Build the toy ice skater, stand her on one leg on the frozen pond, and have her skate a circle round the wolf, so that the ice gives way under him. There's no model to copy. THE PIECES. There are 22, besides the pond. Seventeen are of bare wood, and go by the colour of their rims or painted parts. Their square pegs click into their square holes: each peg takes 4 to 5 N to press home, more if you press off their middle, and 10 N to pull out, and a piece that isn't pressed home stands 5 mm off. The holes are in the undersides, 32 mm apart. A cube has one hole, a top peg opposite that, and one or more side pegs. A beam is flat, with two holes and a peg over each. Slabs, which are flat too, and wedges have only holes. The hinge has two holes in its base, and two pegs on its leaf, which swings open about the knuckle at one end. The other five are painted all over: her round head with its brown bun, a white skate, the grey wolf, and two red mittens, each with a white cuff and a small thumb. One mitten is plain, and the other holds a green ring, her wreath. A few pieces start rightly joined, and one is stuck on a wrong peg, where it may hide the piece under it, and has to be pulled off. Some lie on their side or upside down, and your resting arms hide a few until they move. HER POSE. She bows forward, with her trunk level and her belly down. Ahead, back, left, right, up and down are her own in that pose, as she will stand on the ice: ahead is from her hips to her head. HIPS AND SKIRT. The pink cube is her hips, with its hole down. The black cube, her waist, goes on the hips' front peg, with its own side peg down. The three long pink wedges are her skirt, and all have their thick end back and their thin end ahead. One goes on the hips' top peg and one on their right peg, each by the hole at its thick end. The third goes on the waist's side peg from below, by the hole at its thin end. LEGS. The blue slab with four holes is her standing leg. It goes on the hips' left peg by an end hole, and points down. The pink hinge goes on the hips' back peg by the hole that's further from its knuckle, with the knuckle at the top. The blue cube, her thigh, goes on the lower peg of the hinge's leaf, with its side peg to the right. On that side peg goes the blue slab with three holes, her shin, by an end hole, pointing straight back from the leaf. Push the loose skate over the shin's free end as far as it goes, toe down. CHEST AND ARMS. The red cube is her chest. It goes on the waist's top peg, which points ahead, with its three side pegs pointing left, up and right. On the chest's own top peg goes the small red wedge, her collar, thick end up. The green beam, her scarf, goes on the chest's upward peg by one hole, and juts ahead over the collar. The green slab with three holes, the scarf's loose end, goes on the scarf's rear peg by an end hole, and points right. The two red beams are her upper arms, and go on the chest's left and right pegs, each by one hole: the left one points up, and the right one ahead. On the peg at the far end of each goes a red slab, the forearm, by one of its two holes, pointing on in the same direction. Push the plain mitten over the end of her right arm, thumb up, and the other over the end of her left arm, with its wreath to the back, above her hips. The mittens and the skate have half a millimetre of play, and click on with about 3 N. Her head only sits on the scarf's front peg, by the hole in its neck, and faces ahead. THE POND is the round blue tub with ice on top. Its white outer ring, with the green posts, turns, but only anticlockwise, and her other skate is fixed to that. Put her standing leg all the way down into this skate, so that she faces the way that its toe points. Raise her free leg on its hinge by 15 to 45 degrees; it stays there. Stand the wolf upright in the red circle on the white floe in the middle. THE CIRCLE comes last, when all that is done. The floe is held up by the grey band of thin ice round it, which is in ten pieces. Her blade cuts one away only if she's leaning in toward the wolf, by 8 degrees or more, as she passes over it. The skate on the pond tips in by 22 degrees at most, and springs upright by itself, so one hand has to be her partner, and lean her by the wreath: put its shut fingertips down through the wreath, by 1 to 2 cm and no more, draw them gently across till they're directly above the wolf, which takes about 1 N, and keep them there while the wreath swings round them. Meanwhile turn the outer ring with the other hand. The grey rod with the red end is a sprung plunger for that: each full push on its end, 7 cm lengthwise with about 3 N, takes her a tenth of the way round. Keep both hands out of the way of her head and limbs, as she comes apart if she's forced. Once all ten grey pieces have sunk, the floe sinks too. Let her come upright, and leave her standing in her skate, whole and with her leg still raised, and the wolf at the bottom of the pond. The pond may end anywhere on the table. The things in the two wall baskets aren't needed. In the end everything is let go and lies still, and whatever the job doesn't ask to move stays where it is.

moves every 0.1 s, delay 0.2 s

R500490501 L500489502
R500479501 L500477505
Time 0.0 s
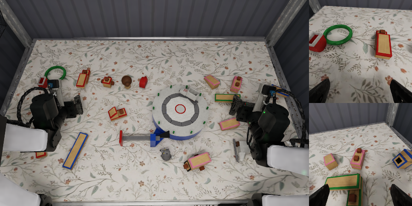C560 R591657344511537592598509485094 L422668352491549587600502509093

R490472502498497501467 L500461506
R481467504497495501467 L500445510504501501500
R473475502494493502482 L500442509504501501500
R464492496488491502500 L507457505498505503475
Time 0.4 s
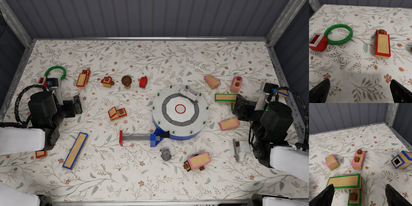C560 R590650344509537592599509487062 L422661352491550586600502509093

R460504492485490503500 L513472501492509505475
R461508491485491503500 L517481500490511507486
R461506488486491502500 L521489499489514507500
R461502486486491501500 L522494500489515508500
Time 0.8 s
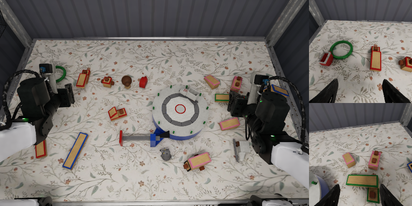C560 R577650343497548588599510498061 L424650354493552585600505505069

R463498486488492501500 L521496500490515507500
R464495483488492500500 L522496501491516507500
R465496479488492500500 L522498501491517507500
R468496478488492499500 L522499501491516507500
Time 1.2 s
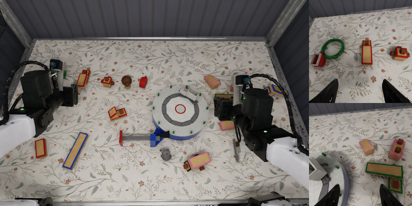C560 R563652339486560579599512508061 L429651353500561579599512491069

R469495474488491498500 L522501499491517507500
R470495471488491497500 L523501498490518507500
R472494470488492497500 L522500497491517506500
R475493467488492496500 L523499497491518505500
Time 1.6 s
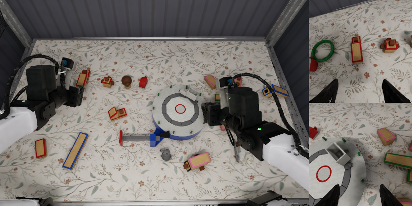C560 R552652332479570568598511519061 L435652352507569572595516475069

R478493464488492495500 L523499495491518505500
R481493464489492495500 L522499495491518505500
R482493462489492494500 L523498493491518505500
R484494460488492493500 L523498491491519504500
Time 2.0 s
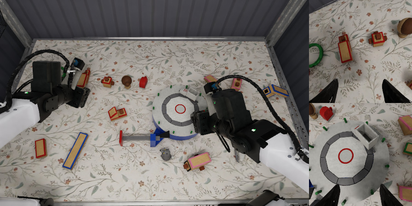C560 R542651322474578557595511529061 L441652351514576564589518459069

R485493461489492493500 L522498490491518504500
R483497462490493493500 L522498489491518503500
R480502464491494492500 L522498488491519503500
R477506465492495491500 L522497487491519503500
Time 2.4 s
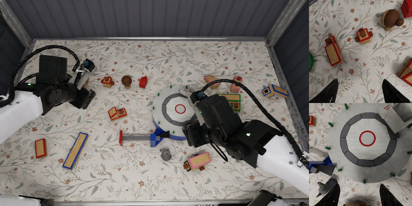C560 R534650310473585545592509539061 L447653349520581555581518444069

R477510467493496491500 L523497485490520502500
R478510469495497491500 L524497483490521502500
R483507475497498492500 L522498484491519501500
R486505480498499493500 L523503480489521501500
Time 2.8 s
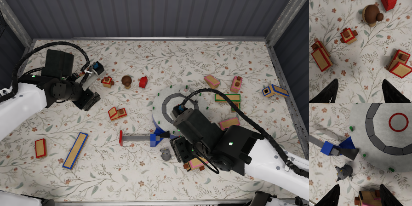C560 R525654299475590535587505548061 L453652346525586544569515429069

R490503484499500494500 L524506478489522501500
R495501489500501495500 L520505482490519500500
R500499495500502497500 L518505483492517499500
R503497500501503498500 L515505485493514499500
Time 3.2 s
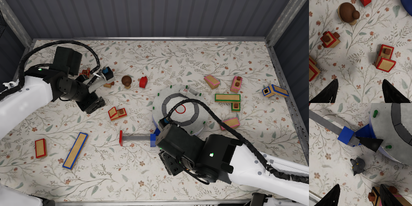C560 R519657292479592532585502552061 L459655341530590530555510417069

R503496501501502498500 L515505486494513499500
R503496501 L515504488494512498500
R503496501 L512502491495510498500
R503496501 L511501492496509498500
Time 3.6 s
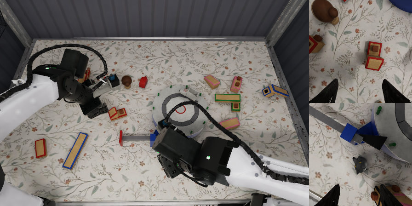C560 R519657292479592532586502551061 L462658337532592522545505411069

R503496501 L511500492496509498500
R503496501 L511500491496509497500
R503496501 L511501491496508497500
R502497500 L509499493496506497500
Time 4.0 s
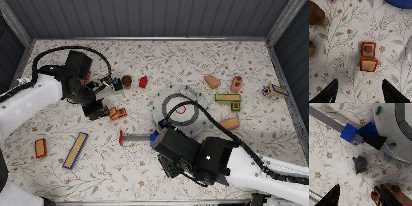C560 R519657292480592532586501551061 L463659335533593517539503408069

R502498500 L508498494497505498500
L506497495497504498500
L505496496497503498500
L505496497497502497500
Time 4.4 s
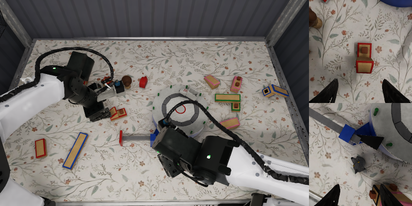C560 R520656292481593533586500550061 L464660335534593515536502407069

L505496497497502497500
L505496497498502497500
L505496497498502498500
L505496497498502498500
L505496497498502498500
L505496497498502498500
L505496497498502498500
L504497497498502498500
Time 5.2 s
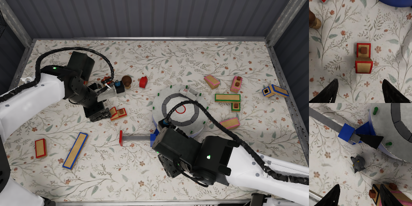C560 R520656292481593533586500550061 L464660334534593515536502407069

L503498498498502498500
L501500498
hold
hold
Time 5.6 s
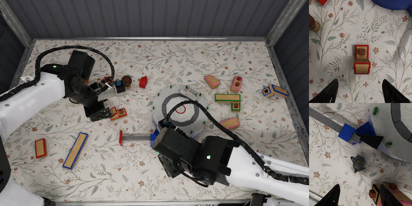C560 R520656292481593533586500550061 L466659334535593513534500406069

hold
hold
R496510503
R494520506
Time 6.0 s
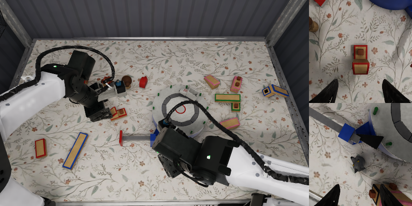C560 R520656292481593533586500550061 L466659334536593512533500406069

R494520506
R495524507
R497524507
R497525508
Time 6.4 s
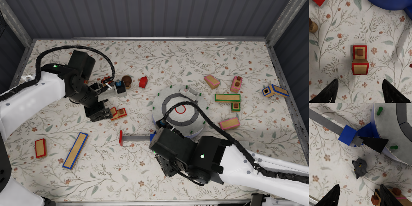C560 R518659293481593533586500550061 L466659334536593512533499406069

R499520506
R499517506
R500516505
R501518505
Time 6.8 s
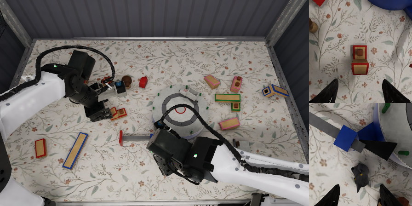C560 R516664295481592533587500550061 L466659334536592512533499406068

R502518504
R502518504
R502517504
R503516503
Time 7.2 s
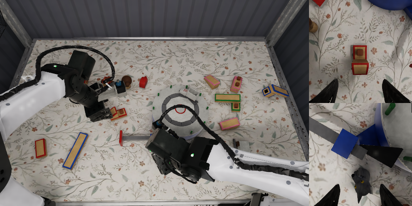C560 R515666296481592534587500550061 L466659334536592512533499406068

R504513502
R504511501
R504510500
R505510499
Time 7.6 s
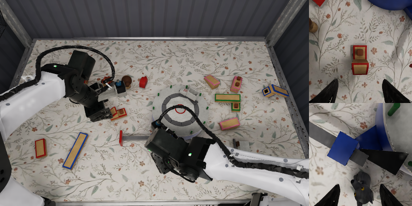C560 R515668297480592534587500550061 L466659334536592512533499406068

R505510499
R506510499
R506510499
R506510499
R506510499
R506510499
R504509499
R501505499
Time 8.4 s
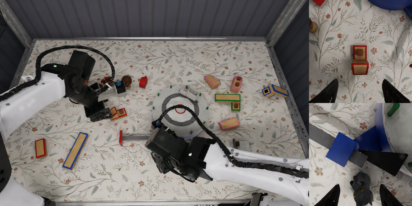C560 R516669297481592534587499550061 L466659334536592512533499406068

R499502499
hold
hold
hold
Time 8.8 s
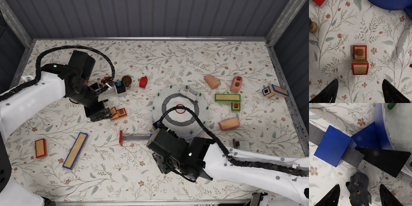C560 R516670297481592534586499550061 L466659334536592512533499406068

hold
hold
hold
hold
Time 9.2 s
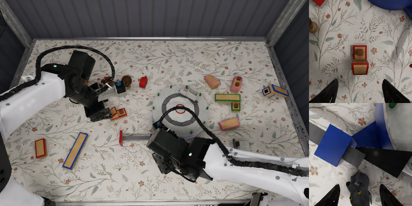C560 R516670297481593533586500550061 L466659334536592512533499406068

R500500500500500500460
R500500500500500500460
R500500500500500500460
R500500500500500500475
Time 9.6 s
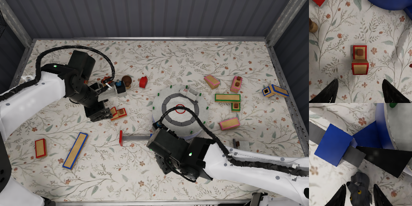C560 R516670297481593533586500551025 L466659334536592512533499406068

R500500500500500500476
R500500500500500500476
hold
R499488501
R499477501
R499455505
R498435510500501501490
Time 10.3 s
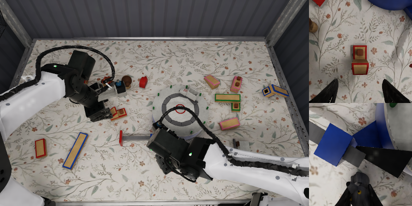C560 R517670297482593532586499551025 L466659334536592512533499406068

R501427524501503502490
R508432533500505500490
R517457537498505497490
R519476535497504496490
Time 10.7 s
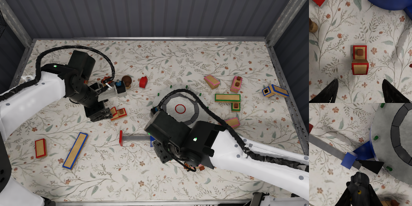C560 R514650305479591535588502547025 L466659334536592512533499406068

R518492533496503495490
R512497521496501496490
R509493525498501498490
R510490529500501500490
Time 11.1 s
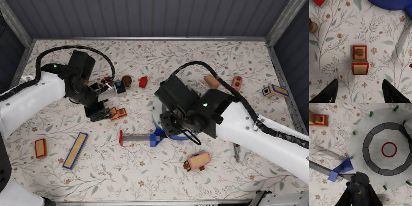C560 R521645318485593534592500540025 L466659334536592512533499406068

R514490537500503500490
R511491529
R509496525501501500490
R507501520
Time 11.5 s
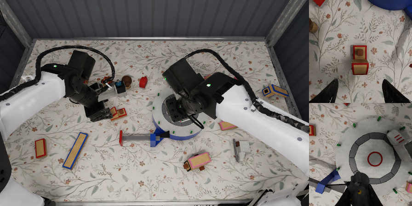C560 R526645329487593535594500535025 L466659334536592512533499406068

R507503520501500501490
R506502522
R502499519502500502490
R498500513502500502490
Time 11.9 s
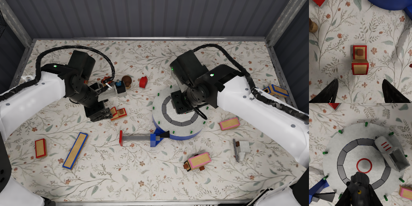C560 R530648334489594534594499533025 L466659334536592512533499406068

R495500509503499502490
R494501507503499502490
R495503505502499502490
R497507502
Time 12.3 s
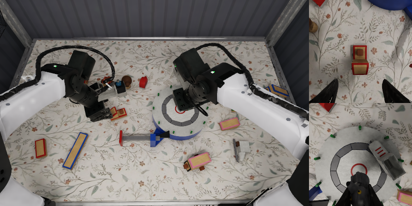C560 R531649336488593535594499533025 L466659334536592512533499406068

R498509501
R498507501
R497504502
R497501502
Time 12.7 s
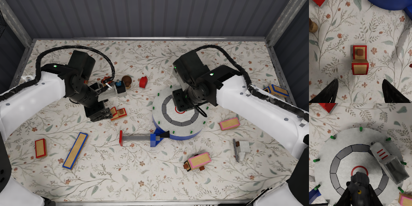C560 R531651336488593535594500534025 L466659334536592512533499406068

R497500502
R498500501
R498501501
R498501501
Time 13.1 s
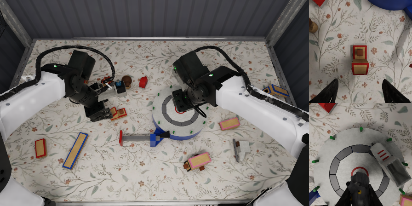C560 R530651337487593535594500534025 L466659334536592512533499406068

R498501501
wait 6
R499504500
R499508500
R499508500
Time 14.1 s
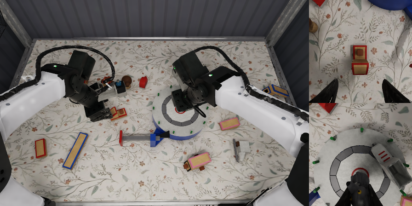C560 R530652337487593535594500534025 L466659334536592512533499406068

R499508500
R499507501501500501490
R499508501
R499506500
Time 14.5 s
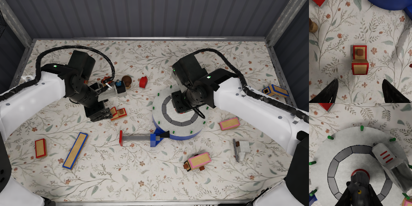C560 R530654337487593535594500534025 L466659334536592512533499406068

R498503502
R498502502
R499504501
R500505500
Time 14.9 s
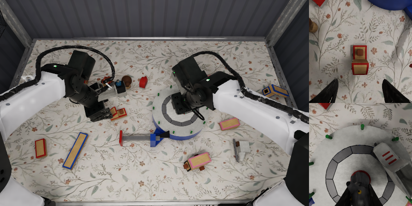C560 R530656337487592536594501534025 L466659334536592512533499406068

R500504499
R500502500
hold
hold
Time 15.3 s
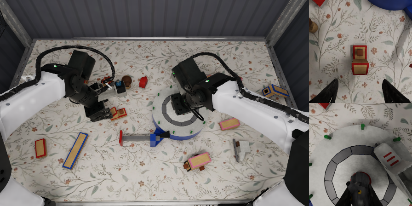C560 R530657337487592536594501534025 L466659334536592512533499406068

hold
R500501500500500500519
R500501500500500500519
R500501499500500500517
hold
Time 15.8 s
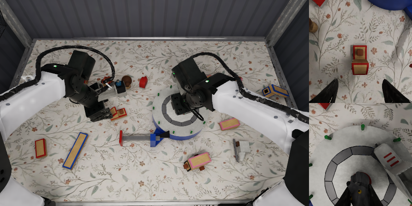C560 R530657337486592536594501534041 L466659334536592512533499406068

hold
hold
R501493497 L500499499
R502485495 L499498499500499500500
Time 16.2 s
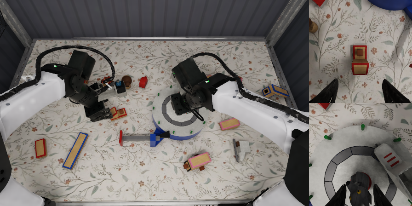C560 R530657337486592536594501534042 L466659334536592512533499406068

R503478492 L499498499
R503471490 L499499499
R502469493 L499498498
R501465494503500502500 L499498498
R501468493503500502500 L499499498
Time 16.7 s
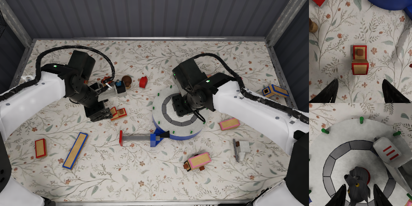C560 R531656335488593534594500534042 L466659334536592512533499406068

R502470492 L499498498
R501473494 L499499498
R500474494 L499498498
R499475495 L499499498
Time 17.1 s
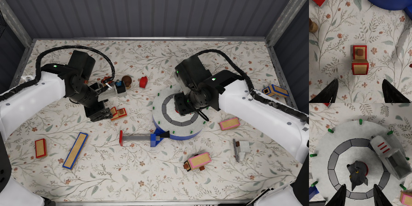C560 R532651333487593534594500534042 L466659334536592512533499406068

R499474494 L499499498
R499473494 L499499498
R498473494 L499498498
R498476495 L499499498
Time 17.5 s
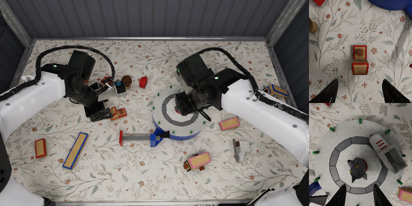C560 R532649332488593534594500534042 L466659334536592512533499406068

R498479496 L499499498
R498482497 L499499498
R498482498 L499499498
R498482498 L499499498
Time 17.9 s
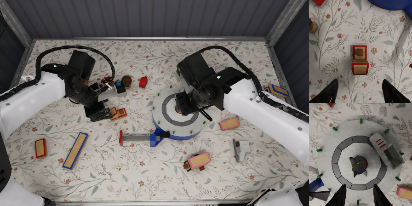C560 R532648332488593534594500535042 L466659334536592512533499406068

R498482498 L499499498
R498482499503500502500 L499499498
R498482498502500502500 L499499499
R498482498503500502500 L499499499
R498482499503500502500 L499499498
R498482499503500502500 L499499498
R497482499503500502500 L499499499
R498482499503500502500 L499499498
R498482499503500502500 L499499498
R498482499503500502500 L499499499
R498482499503501502500 L499499499
R498482499503501502500 L499499499
R497484499503500502500 L499499498
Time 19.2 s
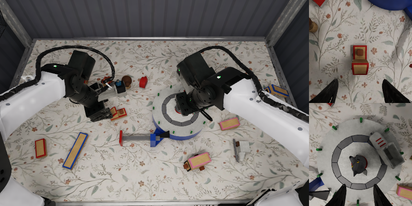C560 R533647331488593533594500535042 L466659334536592512533499406068

R498488499 L499499498
R498489499 L499499499
R498489499
R498489499
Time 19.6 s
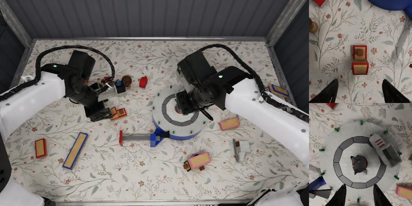C560 R532646331487593534594500535042 L466659334536592512533499406068

R498489499
R498489499
R499490499
R499493499
R500498499
hold
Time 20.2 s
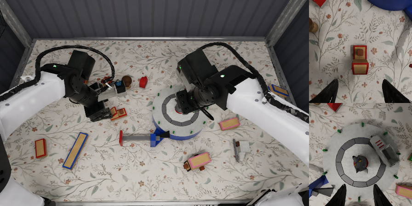C560 R532643331486592536594501535042 L466659333536592512533499406068

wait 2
L503508500
L506515501
L507515502
L507516507
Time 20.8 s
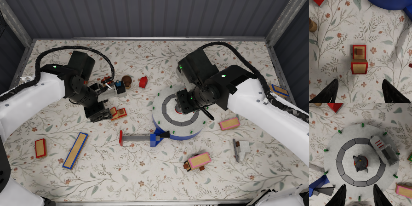C560 R532643331486592536594501535042 L466660332536593511534498406068

L509517508
L509520508
L507519506
L506519505
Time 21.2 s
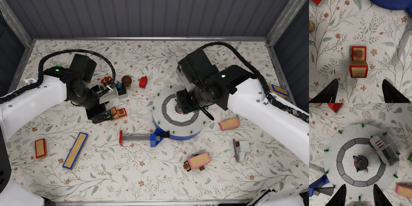C560 R532643331486592536594501535042 L467662333537592513535500406068

L505518505
L506519505
L506520505
L506520505
